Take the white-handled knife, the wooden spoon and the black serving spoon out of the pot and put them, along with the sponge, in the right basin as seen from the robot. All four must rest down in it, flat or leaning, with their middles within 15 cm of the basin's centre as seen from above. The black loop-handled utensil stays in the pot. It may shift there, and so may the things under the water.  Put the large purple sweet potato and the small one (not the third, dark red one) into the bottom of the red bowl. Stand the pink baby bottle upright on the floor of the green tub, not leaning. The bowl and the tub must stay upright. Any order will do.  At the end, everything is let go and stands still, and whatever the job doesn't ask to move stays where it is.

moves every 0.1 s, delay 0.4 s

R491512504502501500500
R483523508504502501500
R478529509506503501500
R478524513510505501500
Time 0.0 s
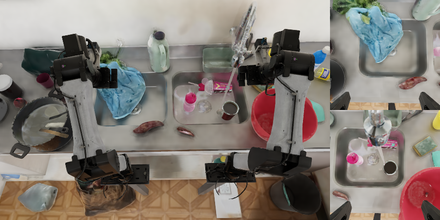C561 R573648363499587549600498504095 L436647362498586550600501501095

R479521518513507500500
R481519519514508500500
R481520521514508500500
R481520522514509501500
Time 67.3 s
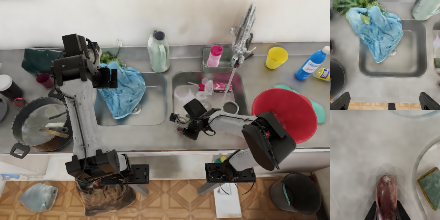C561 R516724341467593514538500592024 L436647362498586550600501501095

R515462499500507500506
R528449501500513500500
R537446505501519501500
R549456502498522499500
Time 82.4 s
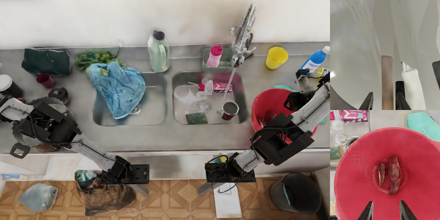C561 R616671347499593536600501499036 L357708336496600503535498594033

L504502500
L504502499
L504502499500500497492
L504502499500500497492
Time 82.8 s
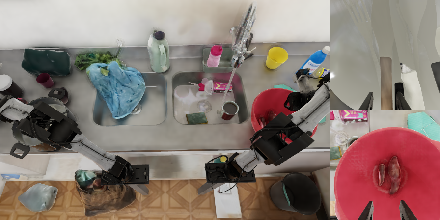C561 R616671347499593536600501499036 L356708336496600504535498594033

L504502498499500498484
L503502496498500498484
L503502495497500499487
L502501496497499499490
L502501496498500499494
L502501496498500499494
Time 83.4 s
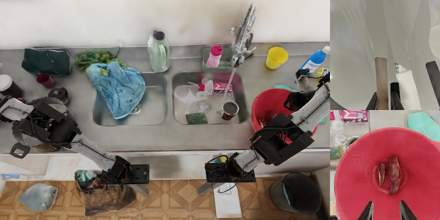C561 R616671347499593536600501499037 L357708338497600506535495593017

L504480495499499502494
L506459495500499506490
L510441493502499513490
L510423495506499521490
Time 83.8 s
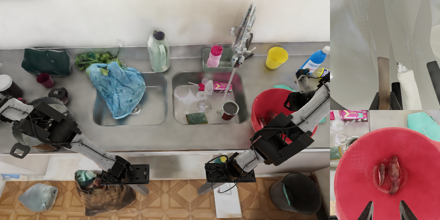C561 R616671347499593536600501499037 L357708338497600506535495593014

L504413499511499531490
L494429507512499529490
L491434509513499530490
L485455511511498523490
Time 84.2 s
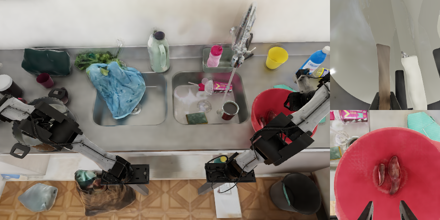C561 R616671347499593536600501499037 L362704334500600502535499594014

L483465511510498519490
L480468514510498518490
L480470514510498517490
L481470514510498516490
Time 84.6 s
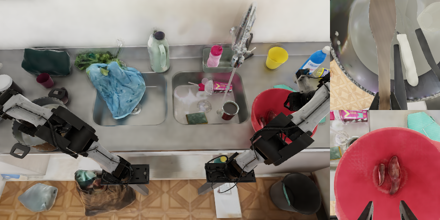C561 R616671347499593536600501499037 L368688331483598504537502593014

L481470514510498516490
L483471513510498515490
L484477511508499512490
L487486508506499508490
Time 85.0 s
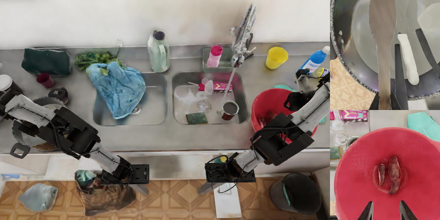C561 R616671347499593536600501499037 L367687331481598504537503593014

L490494506503500505490
L493497505502500502490
L496499503
L498499502
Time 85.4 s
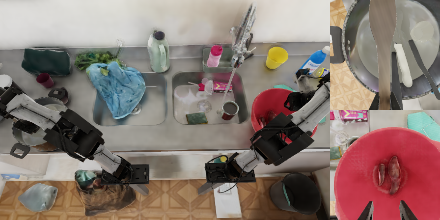C561 R616671347499593536600501499037 L365681333471595510535501594014

hold
hold
L500503500
L501504500
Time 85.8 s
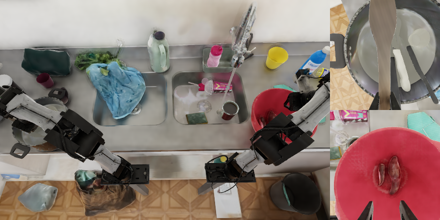C561 R616671347499593536600501499037 L363680334467594512534500594014

L501504500
L501504500
L501503499
L501502499
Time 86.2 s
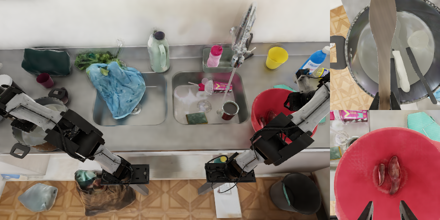C561 R616671347499593536600501499037 L362679334467593512534500594014

hold
hold
L516501504500506500490
L530502508500511500490
L541502510500514500490
